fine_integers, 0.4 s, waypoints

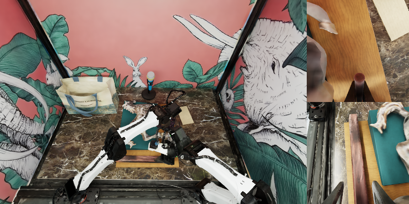R 161 -82 136, 7 70 -71, 99 -11 -1, 44. L 370 -147 77, 34 -17 -92, -26 -96 9, 9. Camera -123 -61 900, 64 0 -77, 1 -100 1
16124,-8181,13610,-18739,-16680,-7614,4426,37035,-14674,7749,29351,-3626,5515,904

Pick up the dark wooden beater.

16710,-14208,17531,-21563,-14098,-8657,4442,36847,-14580,7429,29414,-3679,5434,0
